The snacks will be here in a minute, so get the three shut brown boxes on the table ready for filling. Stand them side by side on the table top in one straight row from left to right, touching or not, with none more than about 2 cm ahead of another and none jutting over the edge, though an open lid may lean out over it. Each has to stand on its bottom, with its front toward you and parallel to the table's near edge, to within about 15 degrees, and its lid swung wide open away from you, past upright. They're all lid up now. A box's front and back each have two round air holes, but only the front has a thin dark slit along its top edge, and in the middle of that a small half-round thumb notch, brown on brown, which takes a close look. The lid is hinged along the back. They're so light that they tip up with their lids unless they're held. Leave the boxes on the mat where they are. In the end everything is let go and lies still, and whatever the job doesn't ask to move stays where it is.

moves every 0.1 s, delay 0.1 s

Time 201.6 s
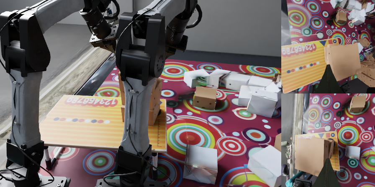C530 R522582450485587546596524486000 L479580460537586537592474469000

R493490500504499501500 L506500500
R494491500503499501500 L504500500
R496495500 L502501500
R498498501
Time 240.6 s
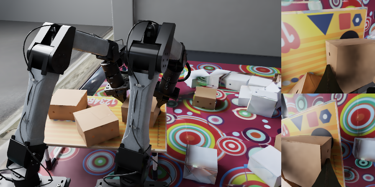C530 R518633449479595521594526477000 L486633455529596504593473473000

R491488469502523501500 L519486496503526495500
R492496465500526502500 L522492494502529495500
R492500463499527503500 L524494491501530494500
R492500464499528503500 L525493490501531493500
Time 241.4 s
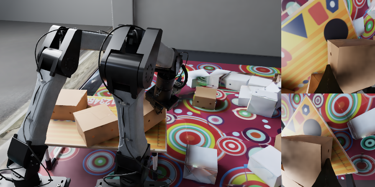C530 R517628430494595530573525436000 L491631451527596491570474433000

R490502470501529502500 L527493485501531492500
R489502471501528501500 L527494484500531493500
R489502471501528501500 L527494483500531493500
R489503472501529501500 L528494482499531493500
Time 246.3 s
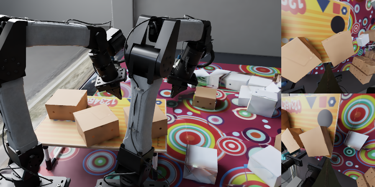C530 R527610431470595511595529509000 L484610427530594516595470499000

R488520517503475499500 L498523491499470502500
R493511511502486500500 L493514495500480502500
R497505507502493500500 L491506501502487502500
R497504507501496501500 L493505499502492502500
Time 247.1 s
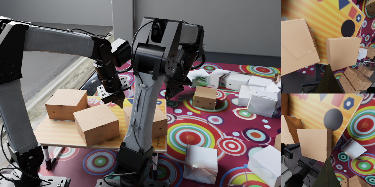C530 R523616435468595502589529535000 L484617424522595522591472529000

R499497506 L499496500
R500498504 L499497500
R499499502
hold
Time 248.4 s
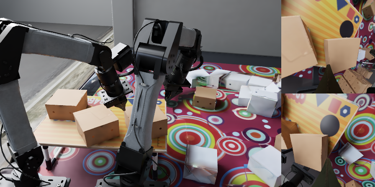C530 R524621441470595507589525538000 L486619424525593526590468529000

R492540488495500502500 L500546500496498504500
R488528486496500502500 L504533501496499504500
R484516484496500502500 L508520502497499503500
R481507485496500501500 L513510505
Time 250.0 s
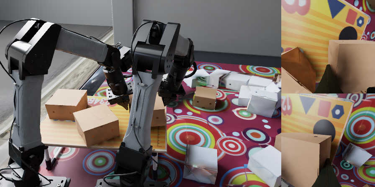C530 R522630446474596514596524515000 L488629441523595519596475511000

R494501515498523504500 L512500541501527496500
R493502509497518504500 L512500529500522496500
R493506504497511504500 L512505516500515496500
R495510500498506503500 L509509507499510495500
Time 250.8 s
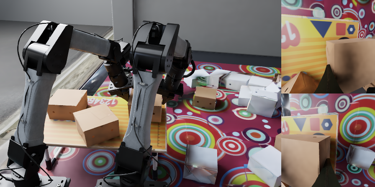C530 R523633453477595521597525494000 L489631455529594516595473486000

R497508491496502503500 L500514498496502498500
R500505491497502503500 L497510498496502498500
R503503491497502503500 L495508499496502498500
R505502491497502502500 L494506499496502498500
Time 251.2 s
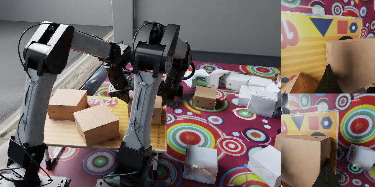C530 R522634453476595520597525494000 L489632454529594515595473485000

R508499492498501502500 L491503500496502498500
R513496493 L488501500497501499500
R512496495 L490501500497501499500
R508498496 L493500499
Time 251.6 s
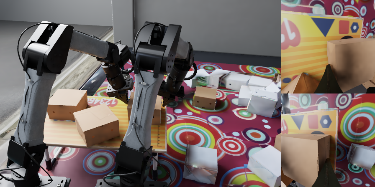C530 R524633452475595519596527493000 L487633455530594513595472485000

R504500495 L496499499
R504500494 L497499499
R504500496 L496499499
R503500498 L496499499
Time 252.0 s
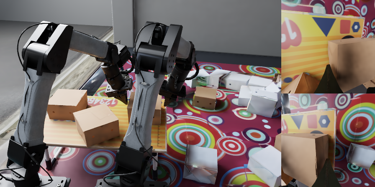C530 R524633452474595519596527493000 L487633455530595513595472485000

L497499500
hold
hold
hold
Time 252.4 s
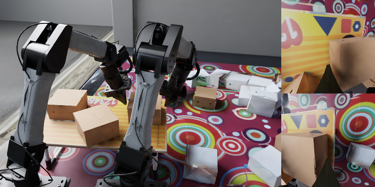C530 R525633451474595519596527493000 L486633455531594511594471485000

hold
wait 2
R500485499 L500484501
R500470499 L499469501
R501458502 L502453507503500498500
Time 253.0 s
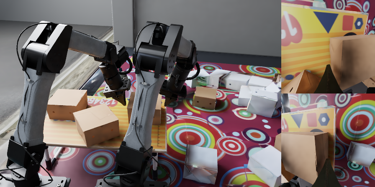C530 R524631450473595517596528492000 L485633452529595507595472486000

R502452504503500498500 L506441514507500496500
R502450503504500497500 L506440513507500496500
R502448503505500497500 L505443512506500497500
R491462499504496497500 L493461500505496498500
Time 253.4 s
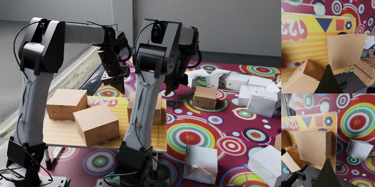C530 R525620450472595515595529491000 L484620453529595507595472486000

R481476496504492497500 L482478491505491498500
R472487491503488498500 L471491480502487499500
R475490492503489498500 L478498486501489500500
R472493490502488499500 L478501486500488500500
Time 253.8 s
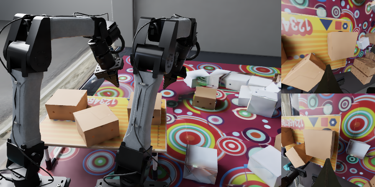C530 R521612450473595516596528498000 L479609448531594512595470490000

R470495488501487499500 L474503483500486501500
R464495486501485499500 L467503477499484501500
R472494489501489499500 L477499487501487501500
R472494488502489499500 L477499487502487501500
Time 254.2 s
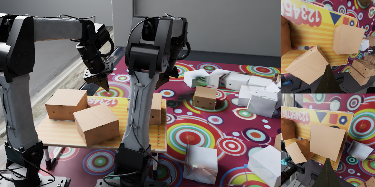C530 R513612448471595512596528510000 L470609441530594515595469501000

R469495487501488499500 L474503483501486502500
R462495485501485499500 L467504477500483502500
R472495489502488499500 L477501487501487501500
R472495487501488500500 L477502487501486501500
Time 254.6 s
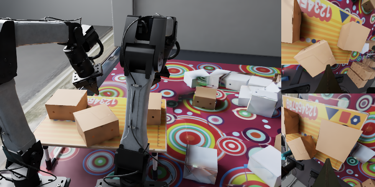C530 R504611446470595509594528521000 L462609433528594519594469512000

R469496486501488500500 L474505483499485502500
R462496484501485500500 L467505476499483502500
R471495487501489500500 L476502485500487502500
R471495487501489500500 L476503483499487502500
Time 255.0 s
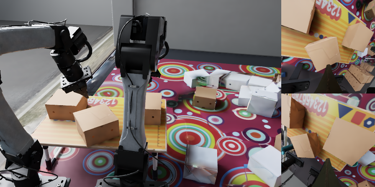C530 R497612444469595505591528531000 L455608427527594522592469523000

R468497486501488500500 L474506480498486502500
R463497484501486500500 L470507476498484503500
R470496486501488500500 L476504483499487502500
R478502487501492500500 L485511491499490502500
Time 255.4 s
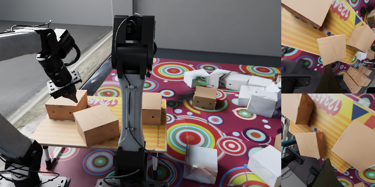C530 R486611441468595501586528543000 L446608419523594526588468535000

R483508487501495500500 L491518496498492502500
R485511488501496500500 L495521498498493503500
R487509491502496500500 L496517501499494502500
R488506491502497500500 L496514501499495502500
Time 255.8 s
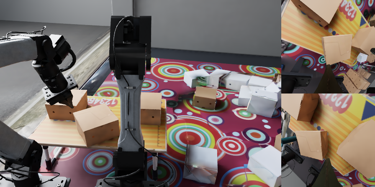C530 R482615439468595497583529547000 L444612416522594526586469540000

R489504492 L497512501500496502500
R490503492 L497511501500496502500
R490504492502498500500 L497511501500496502500
R490504492 L497511502500496502500
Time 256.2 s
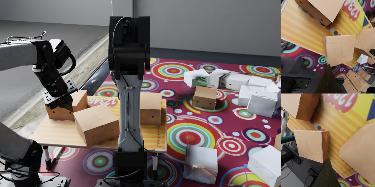C530 R480618438469595497582529550000 L443615415521594527585469542000

R491503493 L498510502499496502500
R493500494 L498507502499497502500
R494498494 L498505503500497502500
R494497495 L498505503500498502500
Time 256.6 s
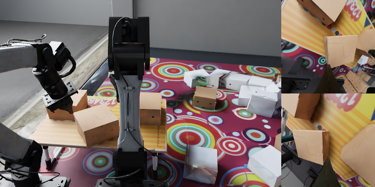C530 R479620437469595496581529550000 L443616415521594527584469544000

R494496495 L498505503500498502500
R495496495 L498504503500498502500
R495496495 L498504502
R496497496 L499504501
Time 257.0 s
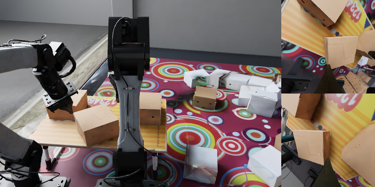C530 R478619437469595497581529551000 L443617416520594528584469545000

R498499498 L500503500
L500502500
hold
hold
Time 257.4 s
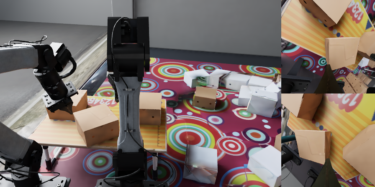C530 R478619436469595498581528551000 L442617416518594527584471546000

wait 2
R496510500 L500511502
R492521501500501500500 L498523505500502500500
R493529498 L498532502
R496533497497502500500 L499534499498502501500
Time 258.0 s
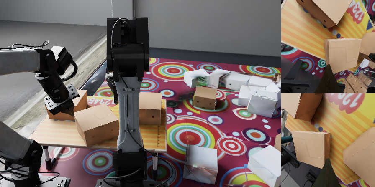C530 R476623437469595500581527552000 L443622417519594528584470545000

R498535496497502500500 L501533499
R497538495496501500500 L502533499
R493529491495500500500 L505522501
R489519488495500499500 L509510502
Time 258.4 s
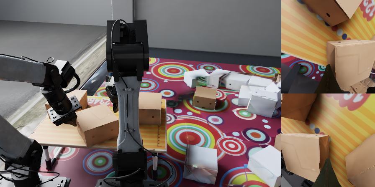C530 R475632436468595502582526551000 L443633418518594528585470544000

R487509490496500500500 L513501506
R487506491497501500500 L513498509
R490504492 L512495510
R490503492497500501500 L512491510502500496500
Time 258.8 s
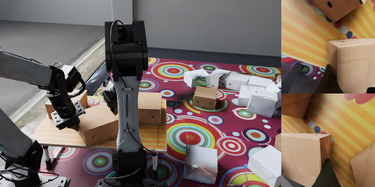C530 R473635435471596501583525551000 L444637417513596525586476545000

R491491492496501502500 L512477512503502494500
R492479493496502503500 L512465513503503494500
R495479497498509504500 L512465521504510493500
R496482504501515504500 L513470532507517492500
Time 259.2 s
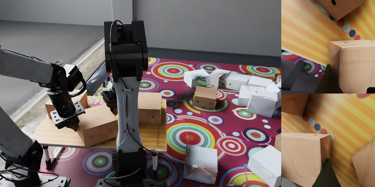C530 R473633433473596500584524548000 L443635417511597521587480545000

R497490503500520505500 L514478535506523491500
R498496500498523506500 L515483534505526492500
R499500497497524506500 L516484533505528491500
R499501497497525506500 L517484533505529491500
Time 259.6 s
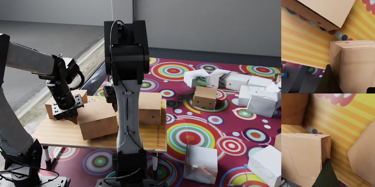C530 R475630435474596509592522533000 L442634424515597519593480531000

R499501498497525505500 L518484533505529491500
R499501498497525505500 L519485532505529490500
R499502498497525505500 L520486531505529490500
R498502498498525505500 L520486530504529490500
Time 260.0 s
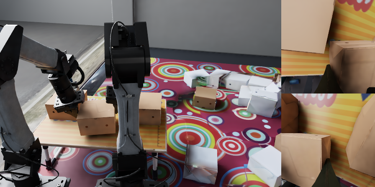C530 R477631435477596515597522510000 L443634432520597514597479507000

R497506499498518505500 L518491521504522490500
R497509499498511505500 L515496514504514490500
R496513499498505504500 L513501508503508491500
R497515499498502504500 L512504506502505491500
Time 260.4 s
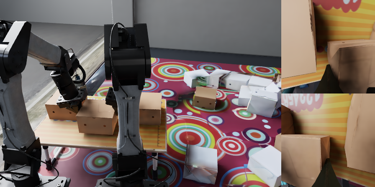C530 R478633435478596519597523493000 L444635438524596511597477489000

R497511498498501503500 L511503502500504492500
R498508498498500503500 L509501498499503492500
R500507498497500503500 L507499498499503493500
R503505498497500503500 L504497499499502493500
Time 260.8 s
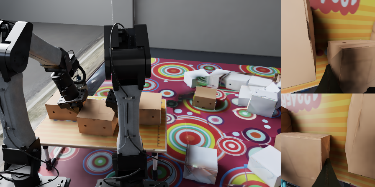C530 R478635435478595520597524492000 L444636439526596512596476487000

R505503497497500503500 L501496499499502493500
R505502497497499503500 L500496499499502494500
R509500496 L496494500499502495500
R512498497 L492492500499502496500
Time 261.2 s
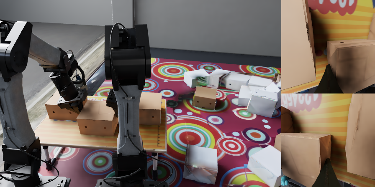C530 R478635435476595520596526492000 L444636439529595512595473486000

R510498499 L494492502500501496500
R507497502 L498491505502501497500
R505497503 L501491506502502497500
R505497503 L501492506502501497500
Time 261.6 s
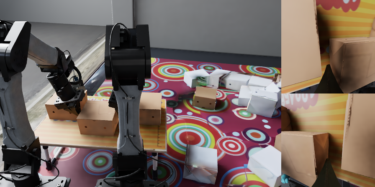C530 R480635434475595518596527492000 L442636438529595510595472486000

R505497503 L501491506502501497500
R504497503 L501492506502501497500
R503497504 L501492506502501497500
R502497504 L501493505502501498500
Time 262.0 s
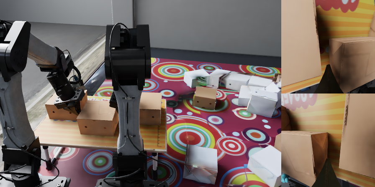C530 R481635434475595518596527492000 L442635438530595510595471485000

R501498503 L501496503
L501498502
hold
hold
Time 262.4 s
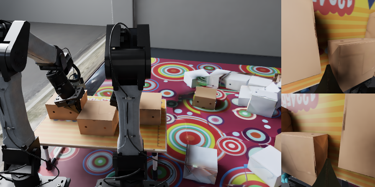C530 R481634435475595519596527493000 L443634439532594511594470484000

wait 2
R500487500 L499486500
R501472500 L498471500
R501461503 L497459504
R501455505504501500500 L497453506504500500500
R501452504505500500500 L498451506505500500500
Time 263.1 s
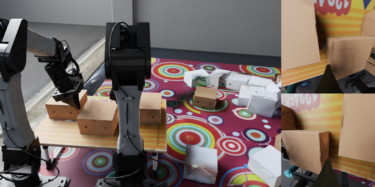C530 R481626434475596514596526491000 L442626439532595507594470486000

R501452504505500500500 L498453504505500500500
R486466513501513501500 L482468513500487499500
R471481522496526503500 L466482521494473498500
R460494525490538505500 L455494526488463498500
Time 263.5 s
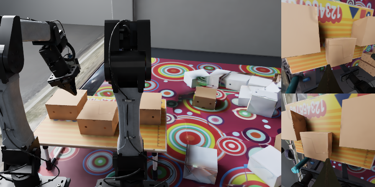C530 R479612437475595518595527488000 L439612441532594510595469491000

R458503524485545505500 L454503526484458497500
R460504524484549505500 L455505526483457497500
R461501526484550504500 L455503526483456498500
R461501527485551504500 L454503527483455498500
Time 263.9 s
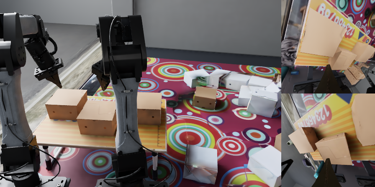C530 R464611446475596515582529451000 L423611451530595509588468534000

R460502527485551504500 L453504527482454498500
R460503526485551504500 L451505526482454499500
R460503526485550504500 L451505526482454499500
R470512520491538502500 L472514519488466500500
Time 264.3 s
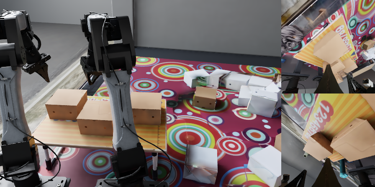C530 R450610455475596510549522416000 L408610460531595506562475574000

R480521513496525500500 L492524512494478500500
R488527507499515499500 L508528504497488500500
R490532505500509498500 L516532498496493499500
R492538501499507496500 L519527497498495499500
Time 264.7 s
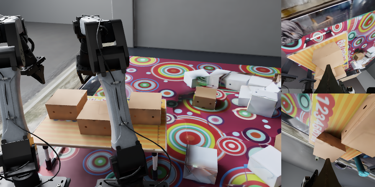C530 R443614461474595514526521406000 L402617465530595508543479588000

R491539500499505496500 L520521497500496499500
R495531497498504496500 L516510495500496499500
R499522495497503495500 L512501494
R501515495498502496500 L508496496
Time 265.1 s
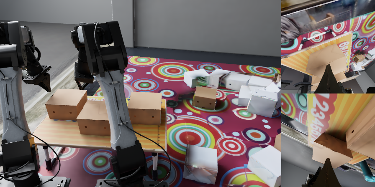C530 R440621462474595516523522405000 L406625466531595509540479589000

R501513496499502496500 L507496496
R501513496499501496500 L506497496
R501513496498501496500 L507497496
R500510496499501497500 L505497497
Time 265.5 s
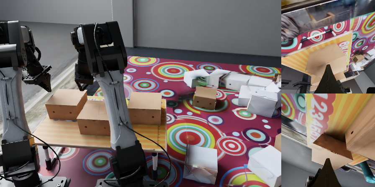C530 R440622462475596516522521405000 L406625465531595509539479590000

R501507498 L503499498
R501504499
hold
hold
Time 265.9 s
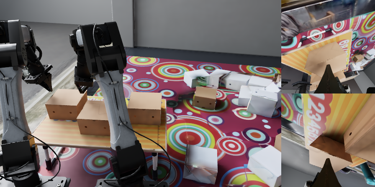C530 R440624461477596515522520404000 L407624465531595509539479590000

hold
hold
R499501500500500500540 L500500500500501501540
R500501500499500500540 L500500500500501501540
R500501499499500500540 L499500500500500501540
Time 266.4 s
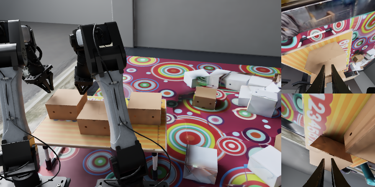C530 R440624461477596515521520404028 L408624465531595509539479590028

R500500500500500500540 L499500500500500500540
R500498500500500500540 L499500500500500500539
R500498500500500500520 L499500500500500500519
R500498500500500500505
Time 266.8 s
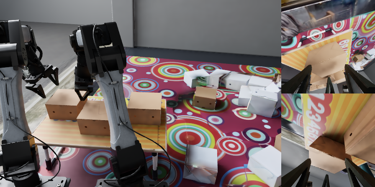C530 R440625461478596515521520404085 L408624465531595509539479590085

R499498500
R499498500
R499498501
R499498501
R499498501
R499498501
R499498501
R500499502503499501500 L501501500502500499500
R501500502505499501500 L501502501504500498500
R502506499505499501500 L502507499504500498500
